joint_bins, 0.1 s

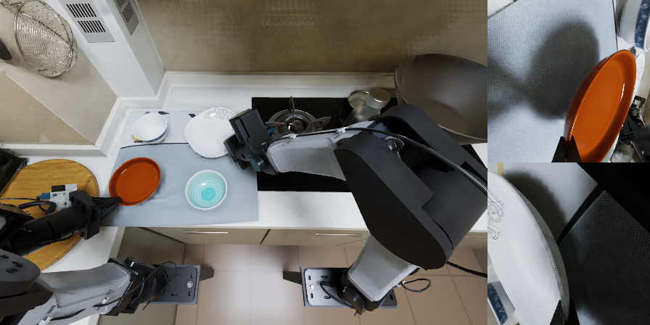R joints 37 111 58 5 -2 87, 372 58 29, 51 44 -74, -56 -48 -67, 3. L joints 67 85 39 -51 46 9, 186 354 63, 63 -36 -68, 59 -34 73, 3. Camera 39 10 554, 48 2 -88, 1 -100 -1

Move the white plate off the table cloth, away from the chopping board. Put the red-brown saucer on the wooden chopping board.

128 125 130 122 128 128 0 128 128 128 128 128 128 0
